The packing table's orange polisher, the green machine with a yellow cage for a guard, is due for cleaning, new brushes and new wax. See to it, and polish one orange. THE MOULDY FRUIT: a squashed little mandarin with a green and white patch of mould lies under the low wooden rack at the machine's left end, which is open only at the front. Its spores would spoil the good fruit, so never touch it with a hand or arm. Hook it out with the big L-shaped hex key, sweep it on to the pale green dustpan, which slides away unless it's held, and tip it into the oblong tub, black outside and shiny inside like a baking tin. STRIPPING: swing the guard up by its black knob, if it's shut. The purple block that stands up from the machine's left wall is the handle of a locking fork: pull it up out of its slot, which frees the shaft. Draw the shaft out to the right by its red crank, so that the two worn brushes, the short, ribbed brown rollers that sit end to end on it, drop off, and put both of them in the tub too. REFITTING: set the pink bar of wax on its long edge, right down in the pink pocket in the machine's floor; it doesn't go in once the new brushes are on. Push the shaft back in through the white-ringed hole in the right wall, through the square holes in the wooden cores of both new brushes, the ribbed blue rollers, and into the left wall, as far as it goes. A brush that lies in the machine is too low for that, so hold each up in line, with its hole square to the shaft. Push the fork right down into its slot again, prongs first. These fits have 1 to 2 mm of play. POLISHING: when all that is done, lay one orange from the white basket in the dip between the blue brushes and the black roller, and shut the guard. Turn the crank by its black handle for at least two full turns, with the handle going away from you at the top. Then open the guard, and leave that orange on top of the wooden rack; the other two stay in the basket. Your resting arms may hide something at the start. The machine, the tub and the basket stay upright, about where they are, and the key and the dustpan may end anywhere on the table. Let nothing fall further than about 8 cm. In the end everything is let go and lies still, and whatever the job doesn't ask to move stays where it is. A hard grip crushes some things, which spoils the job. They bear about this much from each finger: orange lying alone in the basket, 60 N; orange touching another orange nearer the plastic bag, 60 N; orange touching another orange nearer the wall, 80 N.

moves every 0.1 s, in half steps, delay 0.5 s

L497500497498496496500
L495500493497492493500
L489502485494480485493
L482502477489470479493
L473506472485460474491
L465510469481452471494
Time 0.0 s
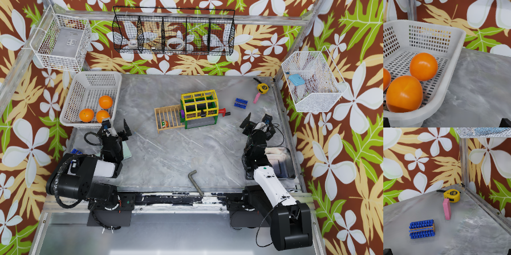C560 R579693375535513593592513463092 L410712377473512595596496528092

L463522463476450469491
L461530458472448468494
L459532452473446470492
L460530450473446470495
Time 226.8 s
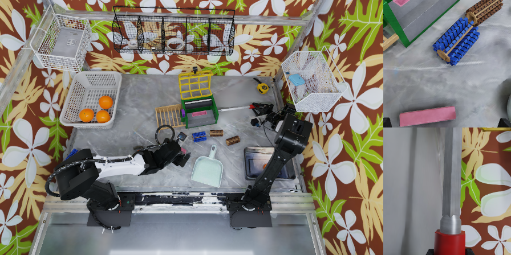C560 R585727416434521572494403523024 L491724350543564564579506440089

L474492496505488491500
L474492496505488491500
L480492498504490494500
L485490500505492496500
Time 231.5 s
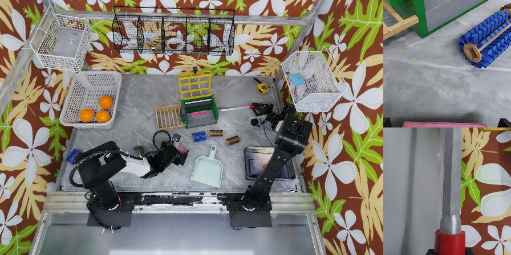C560 R585727416434521572494403523024 L489736357541556572587500450089

L502516499497504503500
L502514499497504503500
L502506499
hold
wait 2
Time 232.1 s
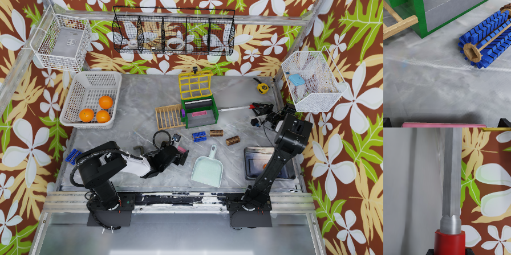C560 R585727416434521572494403523024 L489738357541557571586500450089

L503498501500502500494
L503498501500500500494
L503498501500500500488
L503498501500500500488
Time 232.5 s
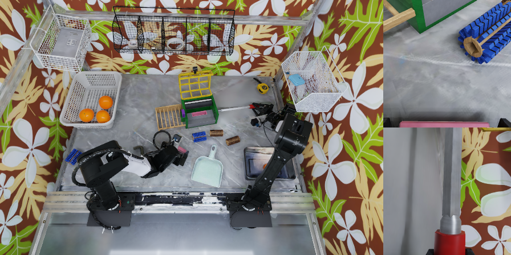C560 R585727416434521572494403523024 L489739357541558570586501449089

L503498501500500500488
L503498501500500500488
L502498499500500500488
L503498501500500500494
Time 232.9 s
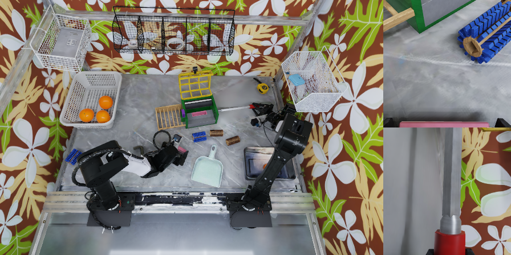C560 R585727416434521572494403523024 L489739357542558570586501449080

L503482501500500500494
L503466501500500500494
L511438511500494500504
L523410523501488497500
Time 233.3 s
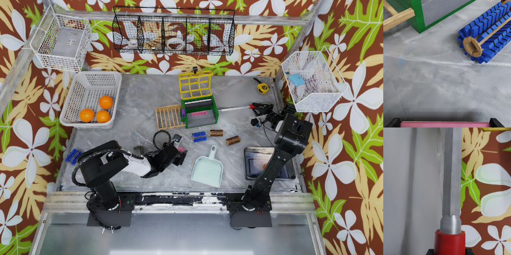C560 R585727416434521572494403523024 L489739357542558570586501449072

L538414545503474497500
L543436556501462497500
L529470549497462503500
L525492546494460507500
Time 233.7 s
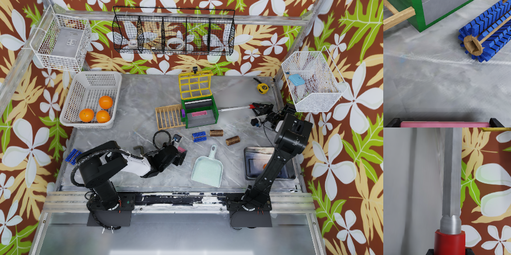C560 R585727416434521572494403523024 L488737357541560569586502448072

L524492546494456507500
L525484544498458505500
L531474548499456503500
L529476549498454505500
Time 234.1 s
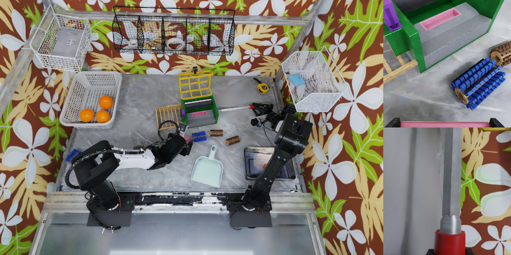C560 R585727416434521572494403523024 L498723367535555576591498459072

L522480543498458505500
L520484544499456507500
L515490546498454510500
L512494540499458509500
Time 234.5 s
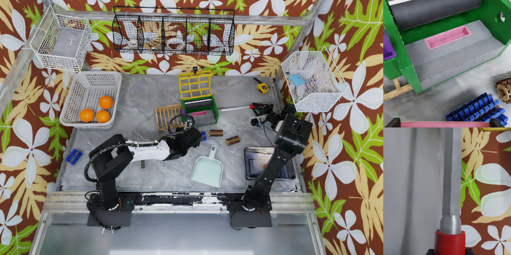C560 R585727416434521572494403523024 L505721377518558580598499479072

L502500540499462509500
L486506534498464512500
L489504537498468512500
L481504527498474512500
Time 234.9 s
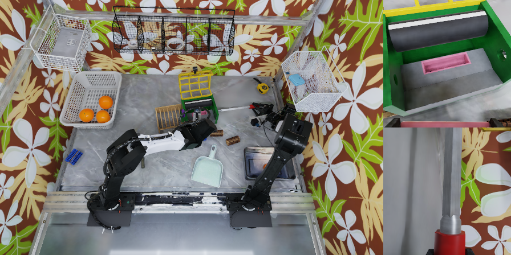C560 R585727416434521572494403523024 L513718385505558581600497496072

L468506522498480512500
L466506518500486511500
L472504520502488510500
L479502522503490507500
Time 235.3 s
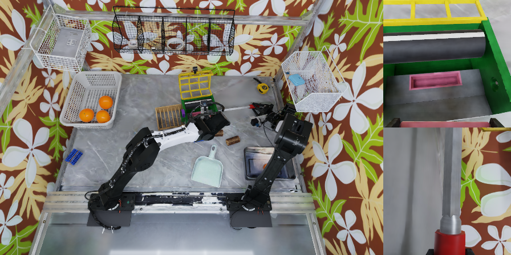C560 R585727416434521572494403523024 L519718392494559581599496510072

L482500520503492507500
L485498515503494507500
L485498515503494507500
L485498517503494507500
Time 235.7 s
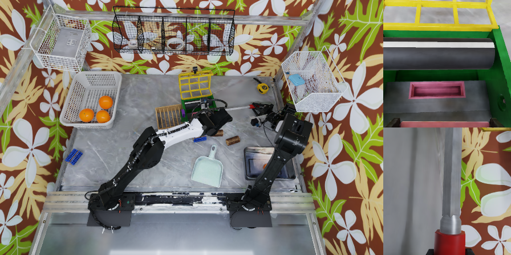C560 R585727416434521572494403523024 L517719396488560579599499516072

L487500516503496507500
L487498510503496507500
L489498505501498508500
L490498502501498508500
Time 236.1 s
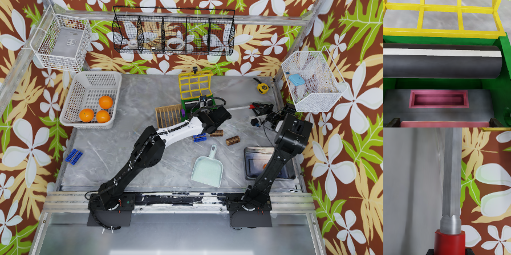C560 R585727416434521572494403523024 L516720399487560579598498518072

L492498501501498508500
L492498501503496507500
L492498501503496507500
L491498499503496507500
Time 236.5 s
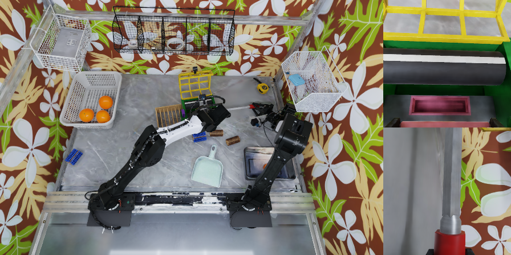C560 R585727416434521572494403523024 L516720401486560579598498518072

L489496500503496507500
L491496499503496507500
L491496499503496507500
L491496499503496507500
L491496499503496507500
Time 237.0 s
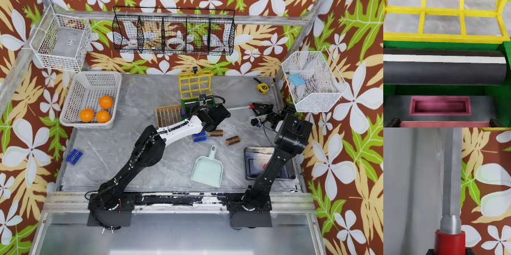C560 R585727416434521572494403523024 L516720401486560579598499518072

L489496500503496507500
L492496501502498506500
L494496500
L496496500
L496498500
L496498500
L496498500
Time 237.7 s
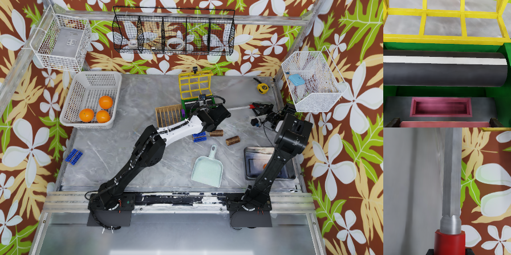C560 R585727416434521572494403523024 L515720401485559580598500519072

L495498498
L495498498
L496498500
L496498500
L496498500
L496498500
L495502509
L492508518
L490514528
L490520532
L493516529
L500514522
L505512513
L508512510
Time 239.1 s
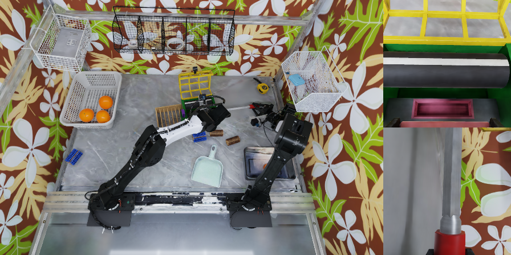C560 R585727416434521572494403523024 L514721402484559579598501519072

L506516508
L503516507
L500522506
L500526504
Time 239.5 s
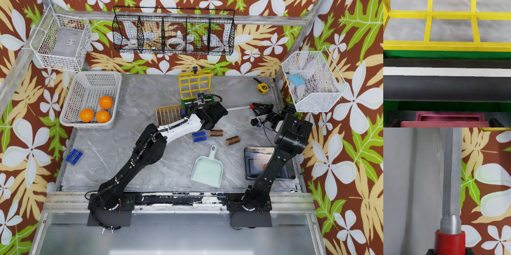C560 R585727416434521572494403523024 L512724406482558579598503520072

L499526503
L498526501
L497522499
L497520499
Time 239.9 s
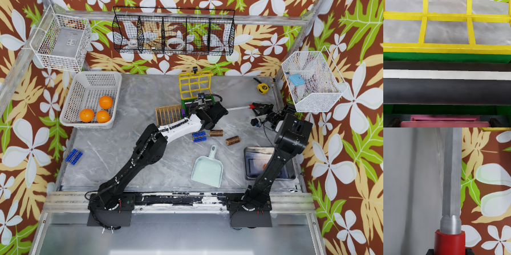C560 R585727416434521572494403523024 L513724407483557580598501520072

L497516499
L499514498
L499512498
L499512498
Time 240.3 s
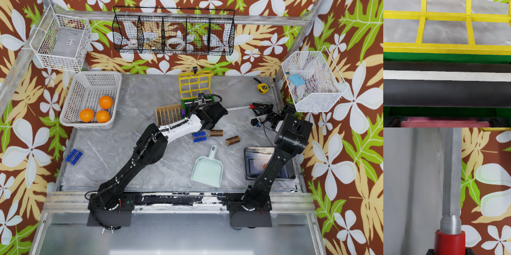C560 R585727416434521572494403523024 L513725407483557580598501520072

L499512498
L499512498
L499512498
L499510498
L499510498
L499510498
L499508498
L500508500
L500506500
L500506500
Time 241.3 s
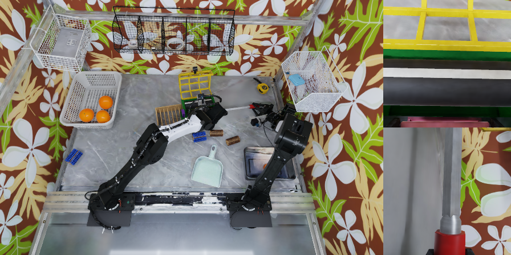C560 R585727416434521572494403523024 L513726407483557580598501520072

L500506500
L500506500
L502506499
L502506499
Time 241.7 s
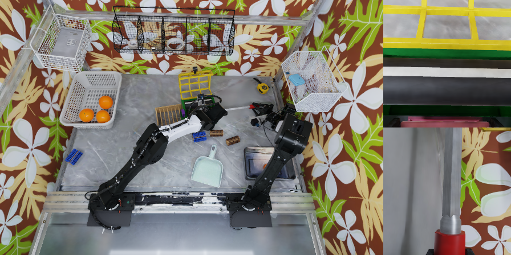C560 R585727416434521572494403523024 L513727407483558580598501519072

L502506499
L500504500
L500504500
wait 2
L502512499
L501522497
L499522498
L499524498
L502518499
L503518501
L502520499
L501524497
L501524497
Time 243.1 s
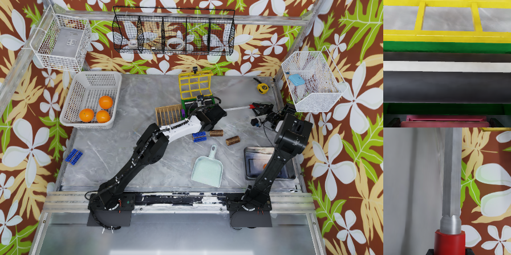C560 R585727416434521572494403523024 L513730407483558579598502519072

L501518497
L500514496
L500514496
L500514496
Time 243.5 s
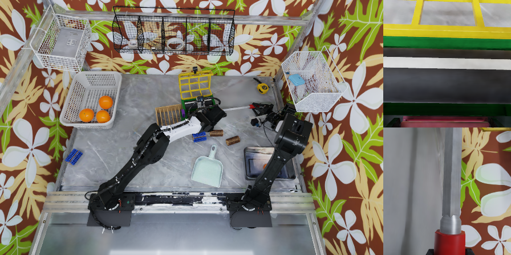C560 R585727416434521572494403523024 L513732407484558580598501519072

L498514496
L498514494
L500514496
L500514494
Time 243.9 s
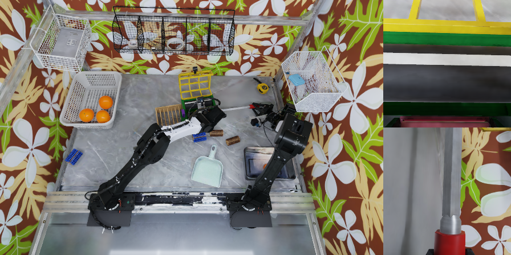C560 R585727416434521572494403523024 L513733408484558580598501519072

L500514494
L498514494
L500514494
L500514494
L500514494
L500514494
L500514494
L500514494
L498514494
L498514494
L498514494
L498514494
L498514494
L500512496
L500512496
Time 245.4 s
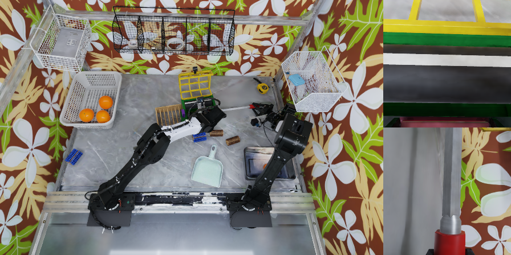C560 R585727416434521572494403523024 L513733408484557581598500519072

L500506500497500499500
L501502502499500498500
L501502502499500498514
L501502502499500498514
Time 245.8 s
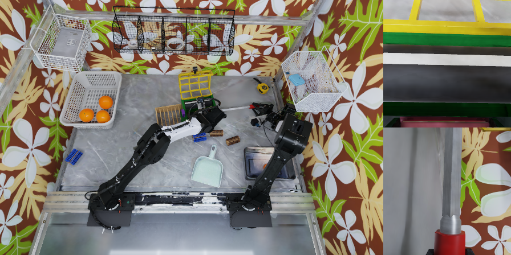C560 R585727416434521572494403523024 L513733408484556581598501520072

L500502500499500498510
L498502501
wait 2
L500486496
L502472488
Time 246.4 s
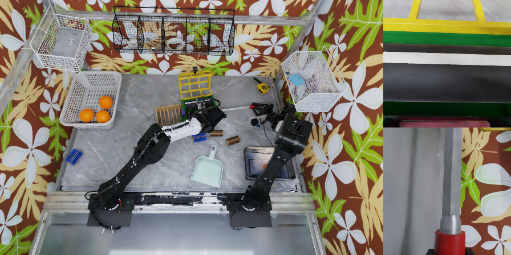C560 R585727416434521572494403523024 L513733408484556581598500520085

L504436479
L506404467
L501388461496512502500
L504374457498524501500
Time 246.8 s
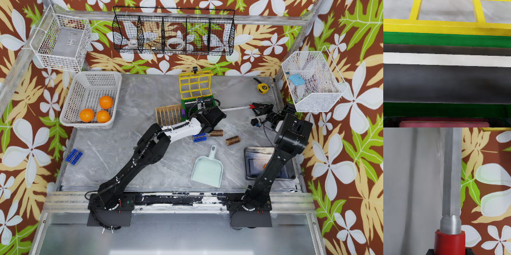C560 R585727416434521572494403523024 L513733408484556581598500520085

L506372456501538497500
L504380462501548497500
L507396469503552497494
L506406474504556498494
L503414477506556498495
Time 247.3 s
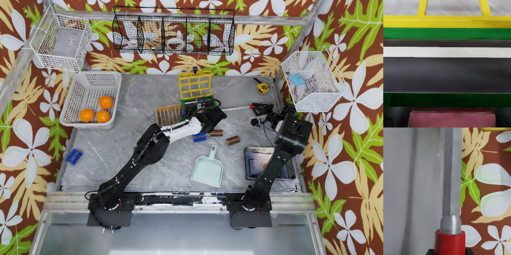C560 R585727416434521572494403523024 L512730403484560578599504517085

L502416480505556496500
L500420478507556495500
L498422479507556497500
L502428473507558495500
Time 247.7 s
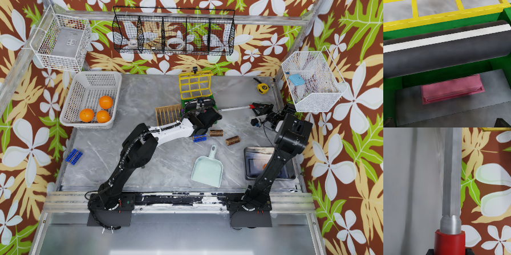C560 R585727416434521572494403523024 L511723394502566575599507492080

L506432467505560496500
L507438465505560496500
L508440462502562495500
L510444461504562494495
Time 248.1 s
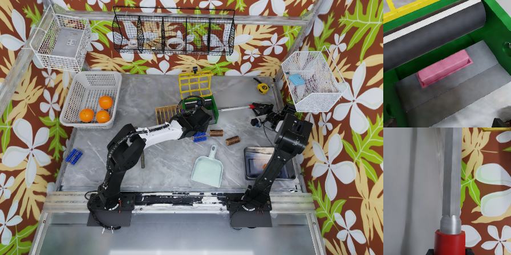C560 R585727416434521572494403523024 L508720388522570568592507462079

L510450461504562494495
L509458459502564495500
L510462461502564495500
L509464464503562492500
